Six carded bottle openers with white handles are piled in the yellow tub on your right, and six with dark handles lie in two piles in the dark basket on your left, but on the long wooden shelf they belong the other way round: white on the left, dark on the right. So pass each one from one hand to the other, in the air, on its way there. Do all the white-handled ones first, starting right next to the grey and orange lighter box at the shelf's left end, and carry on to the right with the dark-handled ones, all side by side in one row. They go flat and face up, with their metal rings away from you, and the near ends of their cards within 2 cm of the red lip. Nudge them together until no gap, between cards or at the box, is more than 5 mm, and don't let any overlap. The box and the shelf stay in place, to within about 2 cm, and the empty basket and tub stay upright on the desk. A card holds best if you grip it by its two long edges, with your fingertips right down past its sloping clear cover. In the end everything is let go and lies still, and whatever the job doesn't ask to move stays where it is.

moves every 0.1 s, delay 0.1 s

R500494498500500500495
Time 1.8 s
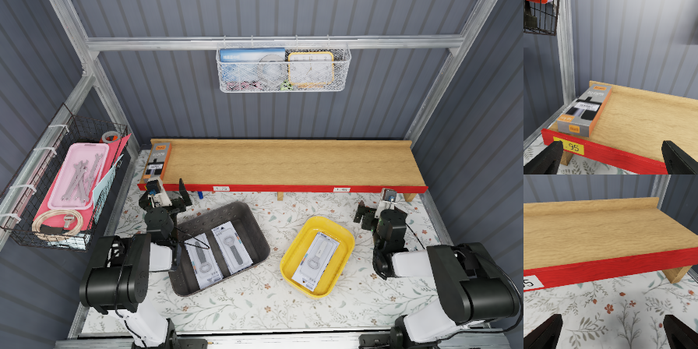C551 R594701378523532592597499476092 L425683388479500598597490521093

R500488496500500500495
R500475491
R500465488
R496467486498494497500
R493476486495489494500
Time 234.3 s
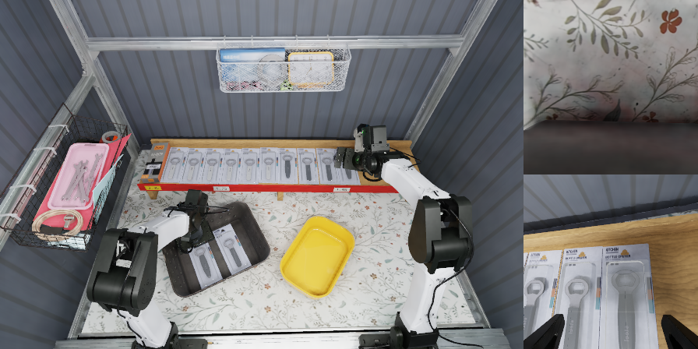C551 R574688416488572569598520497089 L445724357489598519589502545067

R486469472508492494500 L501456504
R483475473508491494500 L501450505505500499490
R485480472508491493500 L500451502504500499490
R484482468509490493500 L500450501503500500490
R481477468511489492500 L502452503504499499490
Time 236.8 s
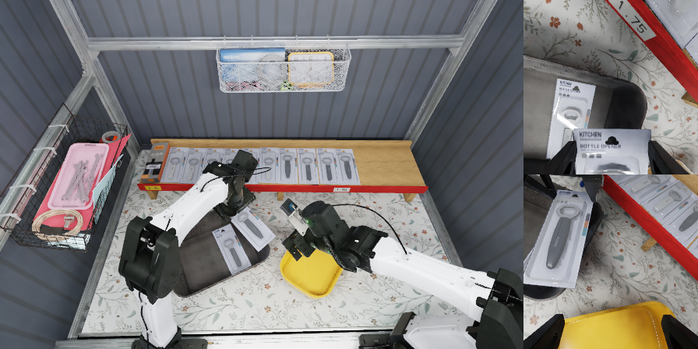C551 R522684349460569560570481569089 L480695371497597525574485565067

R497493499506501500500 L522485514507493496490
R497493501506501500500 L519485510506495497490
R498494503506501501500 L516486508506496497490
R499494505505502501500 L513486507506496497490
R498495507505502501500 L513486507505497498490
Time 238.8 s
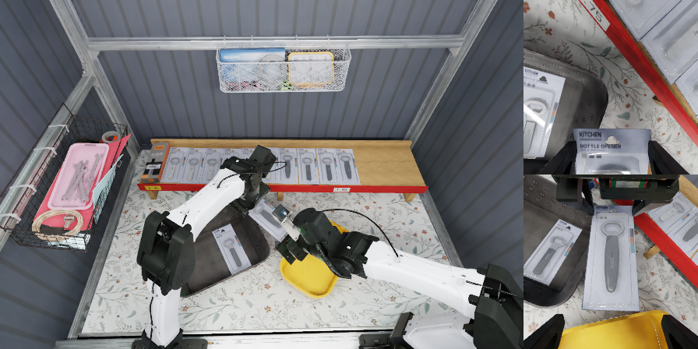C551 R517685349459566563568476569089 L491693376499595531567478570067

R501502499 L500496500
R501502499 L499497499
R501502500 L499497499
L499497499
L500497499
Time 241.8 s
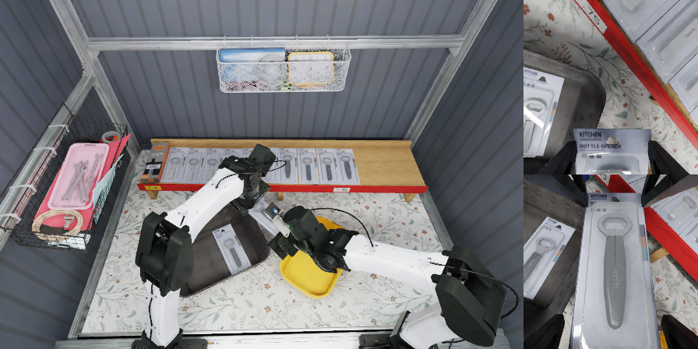C551 R513693355461567564569475568089 L491691377500594533567476570067

R494494507
R495494506
R497497503
R499499502
hold
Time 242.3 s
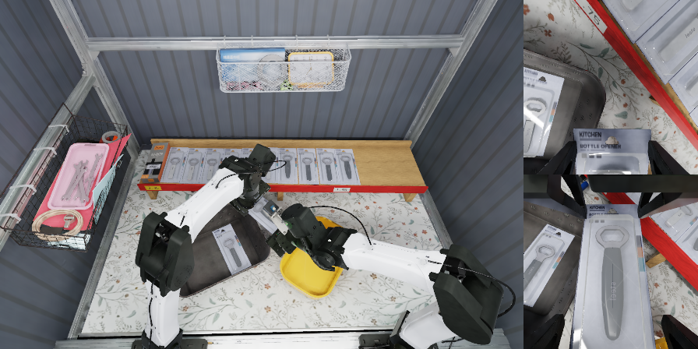C551 R512692357461565565569475567089 L491691377500594533567476570067

hold
hold
hold
R500500499500499499465
R500500499499499500465
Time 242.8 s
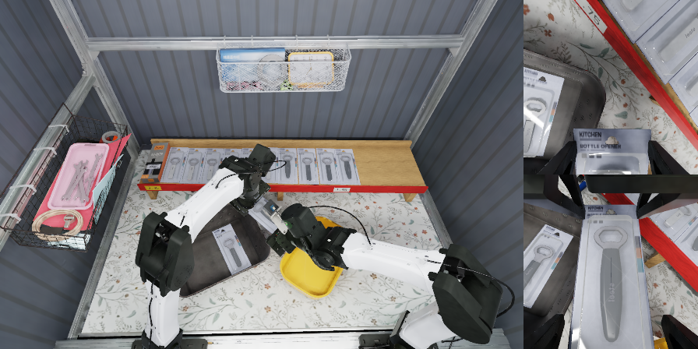C551 R512692357461565566570474567081 L491691377500594533567476570067

R500500499499500500481
R500500499499500500488
R500500499500500500488
R500500499500500500488
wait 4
L499501499500501500517
L499500499500501500517
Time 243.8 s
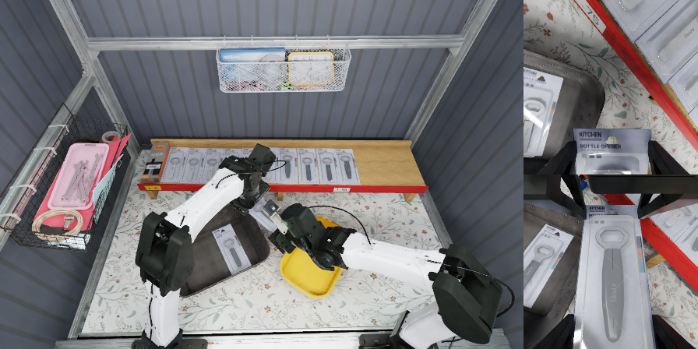C551 R512692357461565565569474567067 L491691377500594533567476570068

L499498499500501500514
L500494499
R504500502 L499490498
R508500504499501500490 L499485498
R519498510499503501490 L499481499
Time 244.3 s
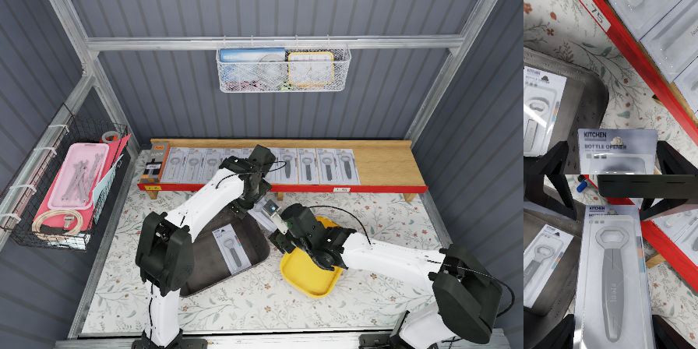C551 R512692357461565565570474567067 L490692376499595531568478570083

R529497516499505502490 L499477500
R540496520499508502490 L498480498
R544494520499509503490 L496484495
R541494516499507503490 L496485496501501500500
R538497514498507504490 L496485497
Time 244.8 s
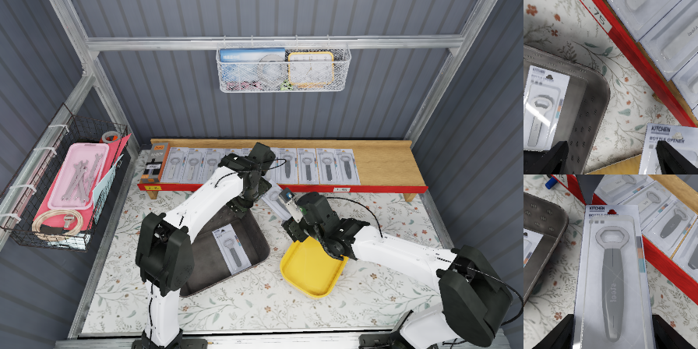C551 R524690366467565569577476559067 L490690375498595530568479570083

R538499513497507504490 L496485498502502499500
R538500514497507504490 L495485498503502499500
R526501507497504503490 L495485499503501499500
R525500507497504503490 L493487498503501499500
R527498508497505504490 L492488497503502499500
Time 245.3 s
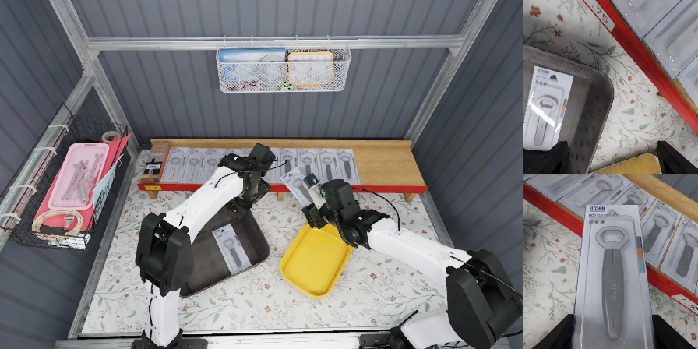C551 R540689374475565572585480548067 L489690374498596529570481569083

R534496513498507505490 L490489496502502499500
R526495510499506504490 L492487498503501498500
R524492511500506504490 L492487498503502499500
R524490513500506505490 L491489497503503499500
R531489519499508506490 L489491497503503499500
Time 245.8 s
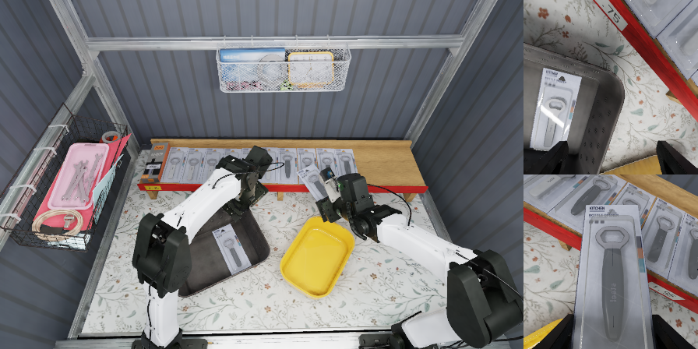C551 R552690378481567572590483540067 L487692372496596526572485568083

R525490516500507505490 L491489499504502499500
R523494515499507505490 L492489500504503499500
R524499515497507505490 L492491500504504499500
R530500518496509506490 L490493498503505500500
R525499515498507505490 L491491500503503499500
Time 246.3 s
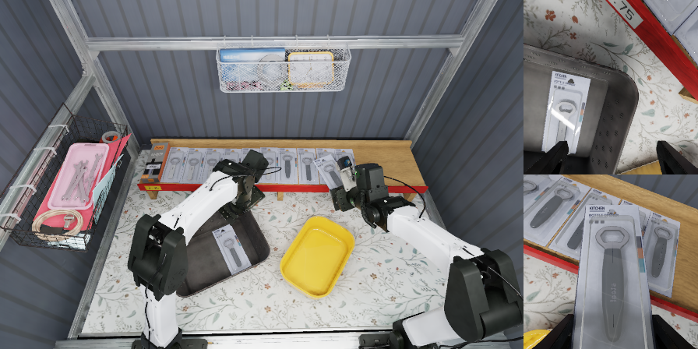C551 R564687385487566574595487528067 L483695370494597524575488565083

R524498514498507506490 L492491500503504499500
R524499515498507506490 L491493499503505500500
R530498520497509506490 L489496497502506500500
R524499515498507505490 L491493499503504500500
R524500514498506505490 L491493500503504500500
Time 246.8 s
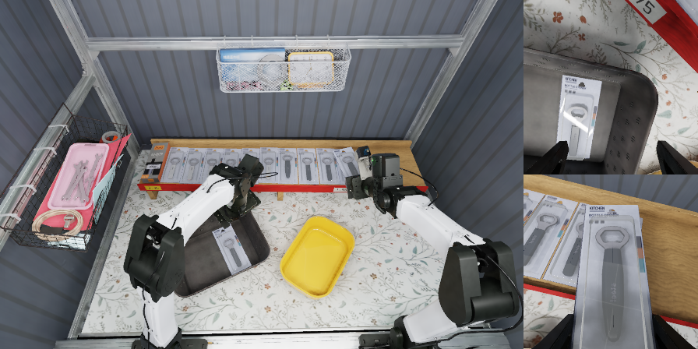C551 R578685393495566575598490515067 L480698367492597521579493561083

R525501514497506506490 L491493500504505500500
R531500520497508506490 L489495498503506500500
R536502522498509506490 L487497498502506501500
R535505521498508506490 L486498499502506501500
R523507514498505505490 L490496500503505501500
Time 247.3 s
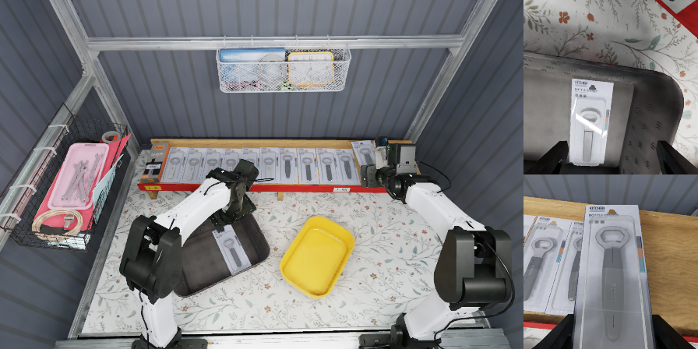C551 R592684400501567574600494503067 L476702365490598518583498555083

R516511513498504505490 L490496499503505501500
R511514512498503505490 L489496500504506501500
R505519510499502505490 L488496500504505501500
R502521507499502504490 L488496501504504501500
R497518505501501503490 L491493503505503500500
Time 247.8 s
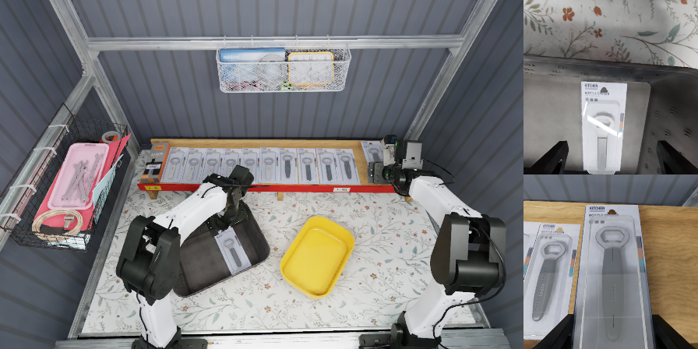C551 R599689405504570572600497497067 L472706363489598516587502549083

R494516504501501503490 L493492504505502500500
R494518502 L493490504505502500500
R494518501 L494490505506501500500
R493517500 L494490504505501500500
R492517500 L494489504505500500500
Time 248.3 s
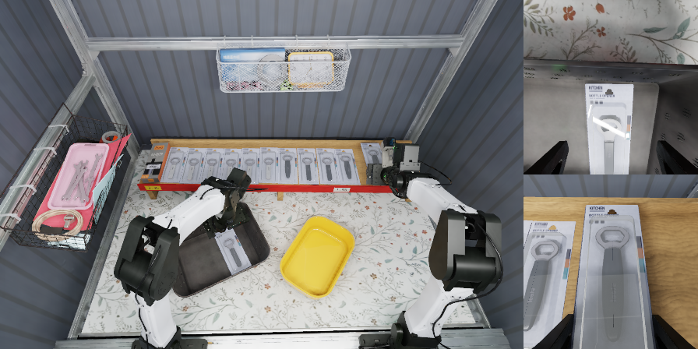C551 R599693405504569572600499495067 L470708362488598515589504546083

R491516500 L494489505506500500500
R491517500 L494489504506500500500
R492515500 L494489504505500500500
R494512500 L495487506506499499500
R495510500 L496487506506499499500
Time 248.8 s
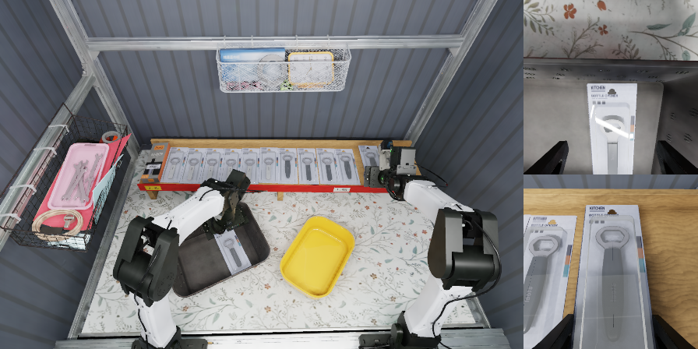C551 R598696406504569572600499495067 L470709361488598515589504545083

R495509499 L496487506506499499500
R495510499 L496487505505499499500
R495510499 L497488505505499500500
R495509499 L498493504503499500500
R497505500 L499498502
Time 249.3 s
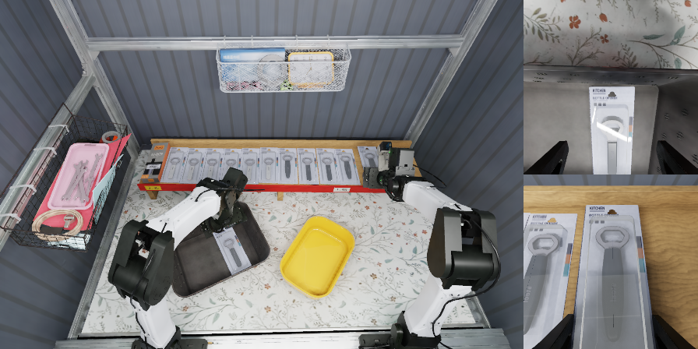C551 R597697405504569572600500495067 L469706362489598519589502546083

R498502500
hold
hold
hold
hold
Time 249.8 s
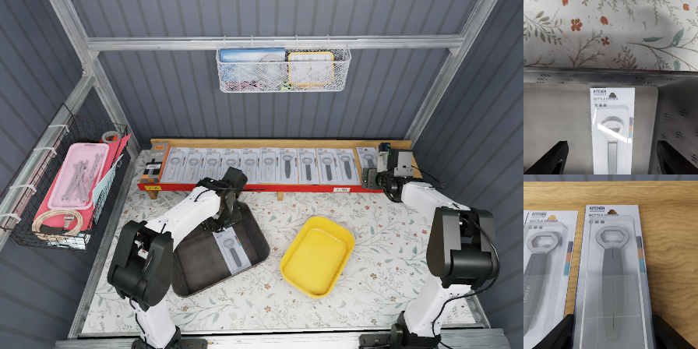C551 R597698406503569572600500495067 L468706362488597519589502546083

R500500499500499500514 L500504502
R500500499500499500509 L500507503
R501497502500499503506 L498516505
R502495504500500506500 L497525506
R504493510500500510500 L497534506
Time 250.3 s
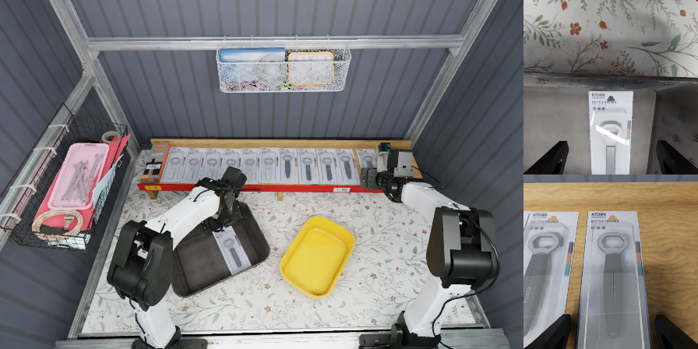C551 R596698406502569572600501496076 L468706364489597521588500547083

R505491517500500514500 L498540507
R508491523500500515500 L499538506
R508494524498500515500 L500534506
R504498520497500512500 L501528506
R502501517497500509500 L501526505
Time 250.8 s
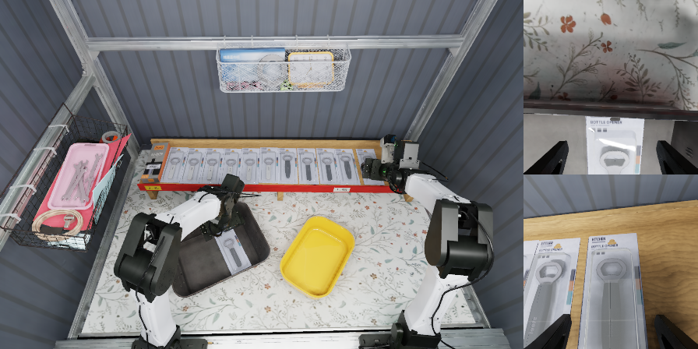C551 R598695414493566574599515496076 L466717366488597520588501547083

R497502508497500505500 L501524503
R494502504497500503500 L501522501
R492500501497500502500 L501517500
R491499501 L501514498497502500500
R491499501 L501512497497502500500
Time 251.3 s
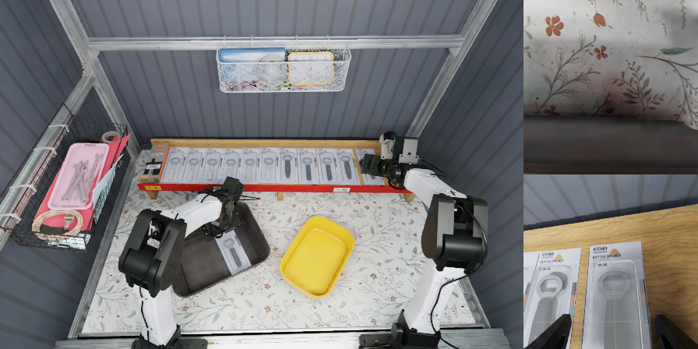C551 R597696417490567574598520496076 L466722368488597522588500547083

R492500500 L501512496497502500500
R493500500 L501512496497501500500
R494500500 L501512495496501500500
R493500500 L501510496497501500500
R492500499 L501506497
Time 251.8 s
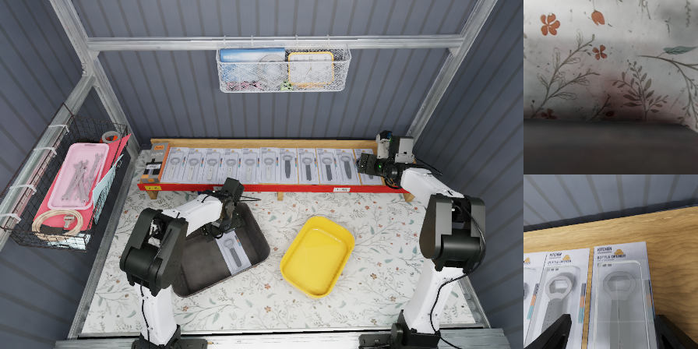C551 R594696418490567574598520496076 L466724367488597521589501546083

R494500499 L501502498
R495500499 L501502498
R498500499 L501502498
L501501498
L500501498
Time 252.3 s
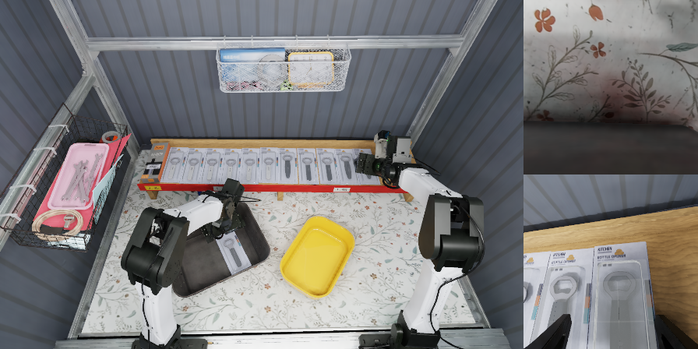C551 R593696418490567574598520496076 L466724367488597520589501546083

L500501498
L500501498
L500501498
L500501498
L500501498
L500501498
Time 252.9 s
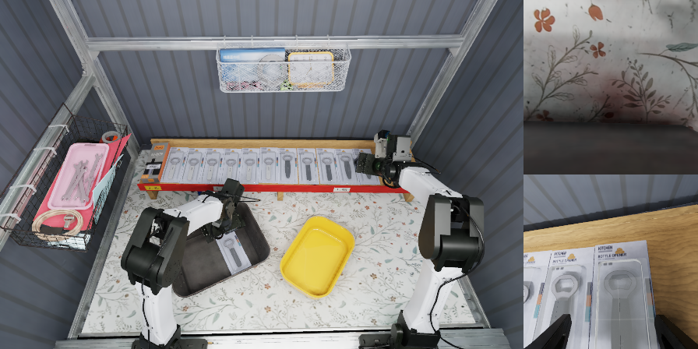C551 R592696418489568572598520495076 L466724367489597520589501546083

L500501498
R504498501500500500513 L500501498499500500470
R509494501501500500513 L500501498499500500470
R511481501501500500508 L500501499499500500483
R513470500 L500501499499500500487
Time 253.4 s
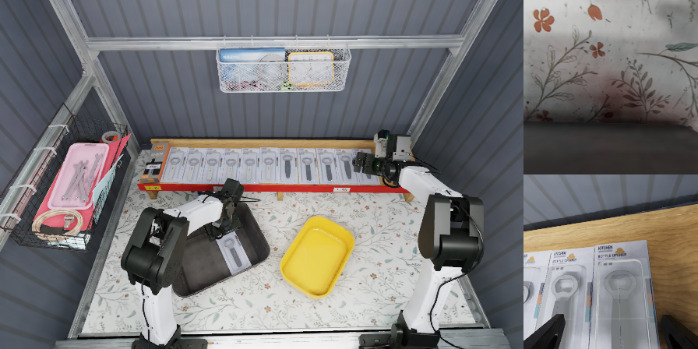C551 R592696418489569572598520495088 L466724367489597521589501546067

R511462498502498499500 L500501499499500500487
R509460495502497498500 L500501499499500500487
R498464484502495497500 L500496499
R488464475503494496500 L500491499
R480466467505492495500 L500482499
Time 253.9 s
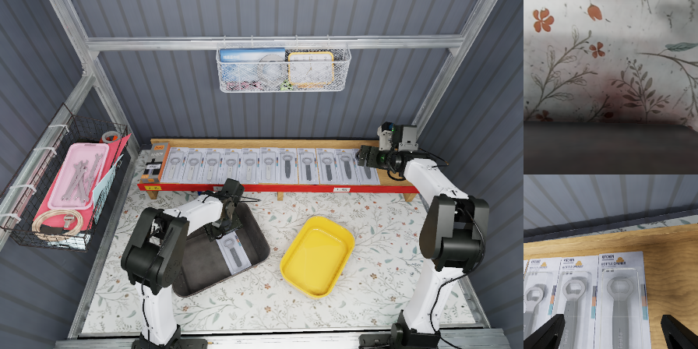C551 R593688418488569571598520497088 L466724367489597521589501546067

R473472462505490495500 L500473499
R471481464504490494500 L500467501
R472488466504490493500 L501458506503499500490
R473492466505490493500 L501452507505499500490
R473492465506490492500 L502447508506499499490
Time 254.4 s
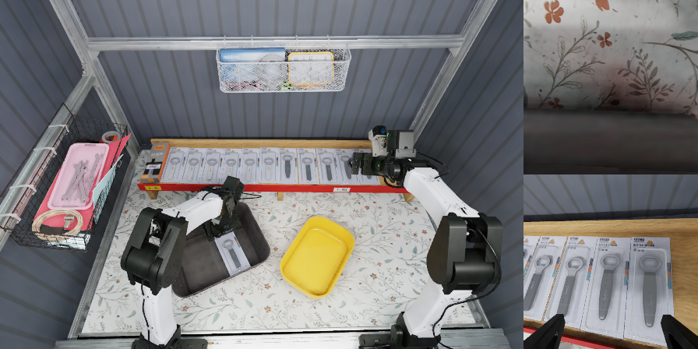C551 R581682405482569570598516509088 L466721365488598515589504545067

R482487477508493494500 L501454507506499499490
R483484479509493494500 L501458506505499499490
R482485478510492493500 L501462504505498499490
R476488470509490492500 L501460504505498499490
R481487477508492494500 L501464505506498499490
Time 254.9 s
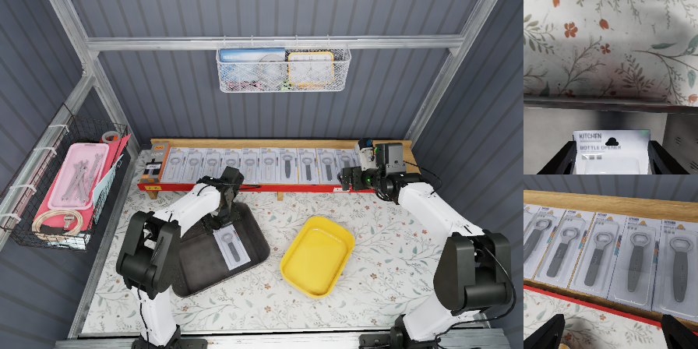C551 R571683393478569569597510521088 L466711366488598515589504545067

R482486479509492494500 L503464506507497498490
R481489477509492493500 L504465507508496497490
R475493470508490492500 L505463508508495497490
R482491477508492494500 L505465508508495497490
R484489479509492494500 L507465509509494496490
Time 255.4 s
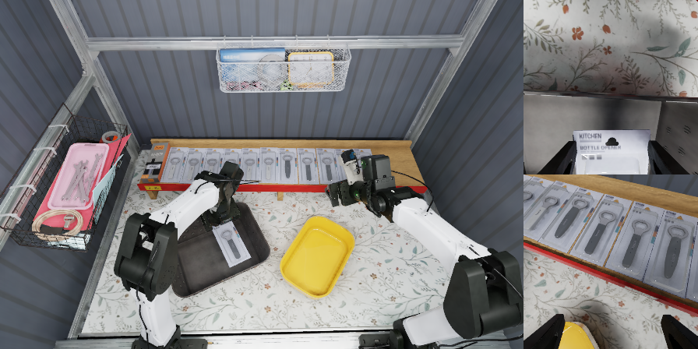C551 R559682383473569568594503535088 L466706366488598515588503547067

R483491477509492494500 L509466508509494496490
R476493470508490493500 L511465508509493495490
R481491477508492495500 L511467508509495495490
R484491478508493495500 L513468509509494495490
R484494476507494494500 L515469509509493495490
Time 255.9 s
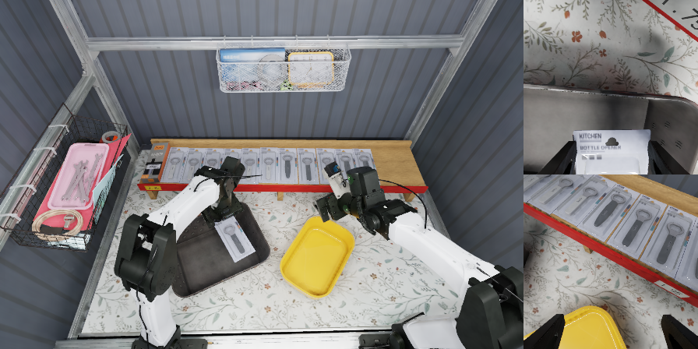C551 R548681373468567567588496547088 L468702368490598517586500551067

R477496470507491493500 L518467511510492494490
R484495478506494495500 L516471510509493495490
R487496478506495495500 L517475509508493495490
R486498476506495494500 L519477510508492495490
R479499468506493494500 L522477512509491494490
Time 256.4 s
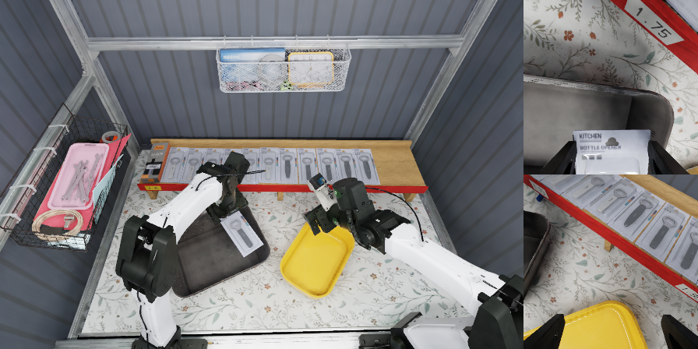C551 R538681364464566566582488556088 L473698369493598521582494557067

R486498476505495495500 L519481511508492495490
R488499478505496495500 L520484512507491495490
R488501480504497495500 L522486513507490494490
R485502477504496495500 L524485514508490494490
R490503482503498497500 L521485512507492495490
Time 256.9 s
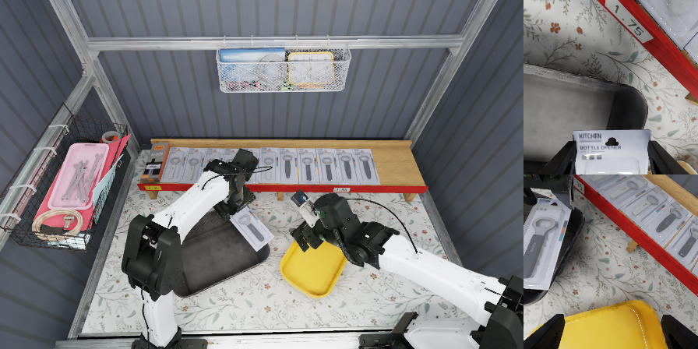C551 R526681353460566564573481565088 L479695371496597524577488563067

R494504490503501497500 L519485513507492495490
R496506494503502498500 L518485514508493495490
R495507495502501498500 L517485512507493496490
R495507497 L517485511507494496490
R496505499502501499500 L516485512507495496490
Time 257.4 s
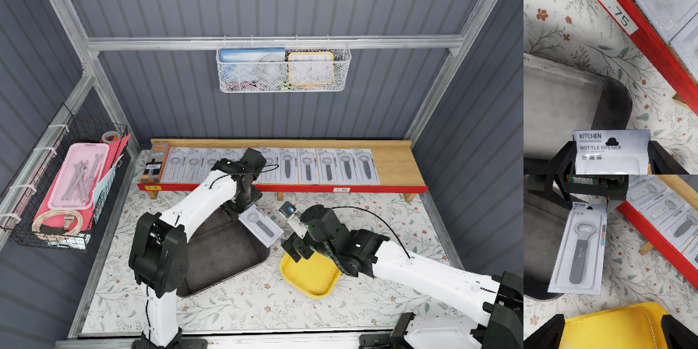C551 R521682348460567563569478568088 L485695373498597526572484567067

R497502500503501500500 L512486510507496497490
R498501503503501500500 L511486511507496497490
R497500505504501501500 L512485511507496497490
R496501507504501501500 L513485512507496497490
R496500506504501501500 L513485511507497498490
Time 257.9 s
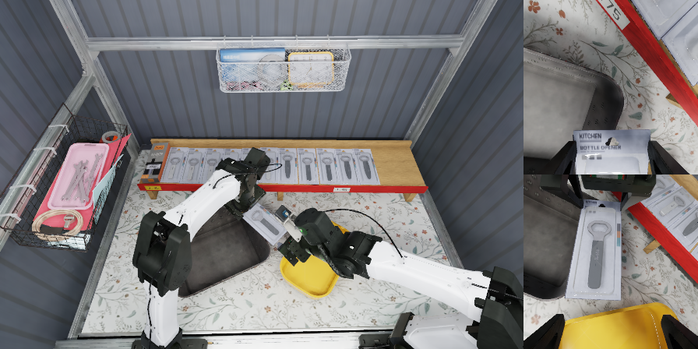C551 R519685347461568562568476569088 L487695374499596527570482569067

R498498505504501502500 L510485510507497498490
R500495505504501502500 L508486509506498498490
R500494505504501502500 L506485509506498499490
R501495504503501502500 L505485509506498499490
R501495504503501501500 L505485509506498499490
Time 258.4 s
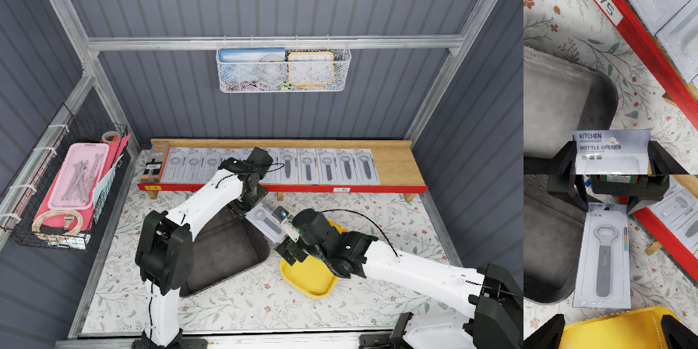C551 R518686348461568562568476569088 L489695375499596527569481570067

R502496503503501501500 L505486508506498499490
R502497502 L504488507506498499490
R502499501 L502492505504499500490
R503499500 L500494503
R502499500 L500495503
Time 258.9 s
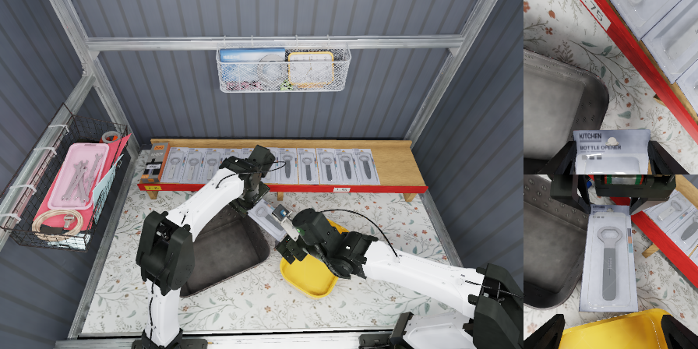C551 R517685349461566564569475568088 L490693376499595531568478570067

R502498500 L500496501
R501498500 L500497501
L500498500
L500498500
hold
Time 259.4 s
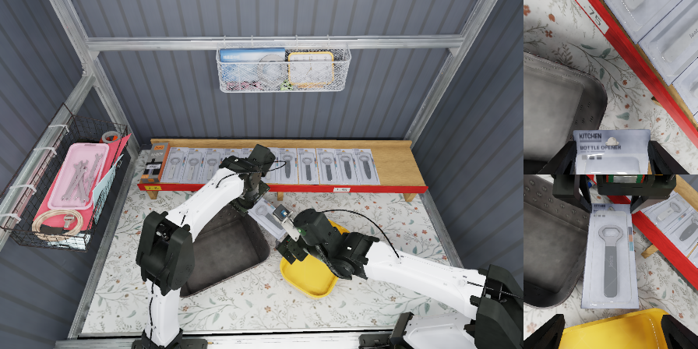C551 R518685348460565564569475568088 L490692377499595532568477570067

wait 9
R497503503
R495507507
R491511512499500501500
R488516515
R487516515498500501500
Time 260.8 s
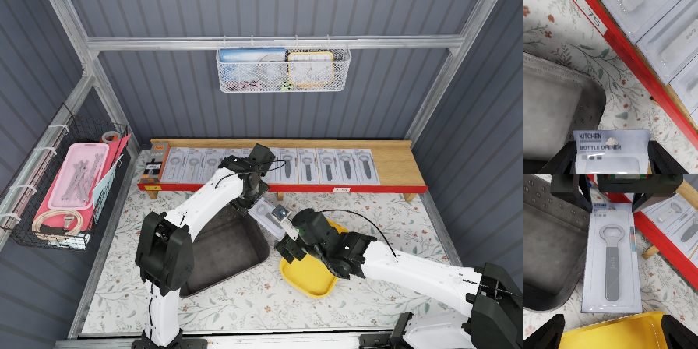C551 R517686350460566564569475568088 L490691377499595533568476570067

R487510514
R487504513
R488500513
R488498512501499503500
R488498512
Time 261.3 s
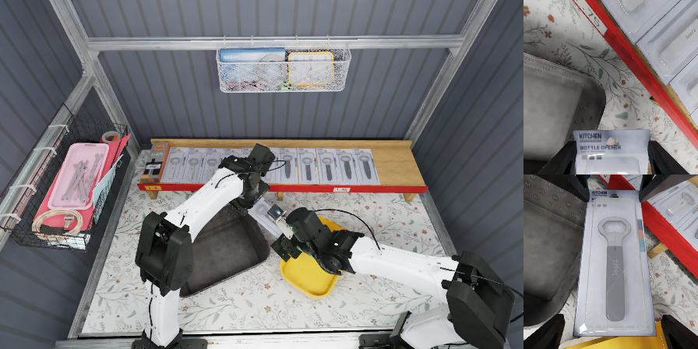C551 R515692353462568563569476568088 L490691377499595533568476570067

R487499512
R488500512
R489498510
R491496509
R492494508
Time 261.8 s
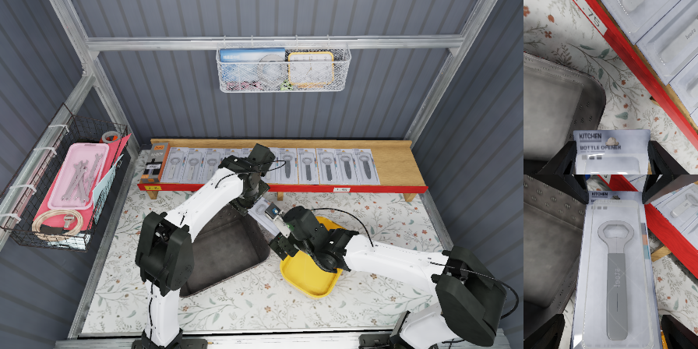C551 R513694355461567563569476568088 L490691377499595533568476570067

R493495507
R493496506
R493497506
R494497505
R497498503
